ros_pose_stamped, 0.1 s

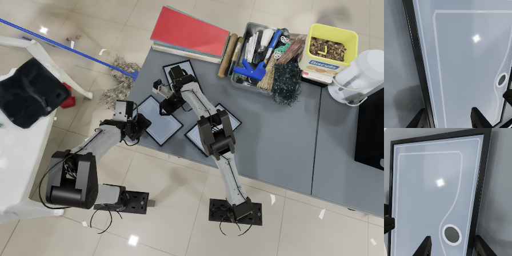R 402 105 24, -15 53 -83, 77 -47 -44, 48. L 317 179 26, 38 -25 -89, 65 -61 45, 49. Camera 5 -45 902, 35 2 -94, 9 -100 1
right_pose: {position: {x: 0.4018, y: 0.1054, z: 0.0243}, orientation: {x: -0.856, y: -0.430, z: -0.056, w: 0.283}}
right_gripper: {position: 0.0480}
left_pose: {position: {x: 0.3171, y: 0.1788, z: 0.0261}, orientation: {x: 0.888, y: 0.394, z: 0.128, w: 0.199}}
left_gripper: {position: 0.0487}

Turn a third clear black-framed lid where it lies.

right_pose: {position: {x: 0.3891, y: 0.1063, z: 0.0135}, orientation: {x: -0.848, y: -0.434, z: -0.039, w: 0.301}}
right_gripper: {position: 0.0482}
left_pose: {position: {x: 0.3321, y: 0.1731, z: 0.0303}, orientation: {x: 0.884, y: 0.379, z: 0.158, w: 0.222}}
left_gripper: {position: 0.0482}
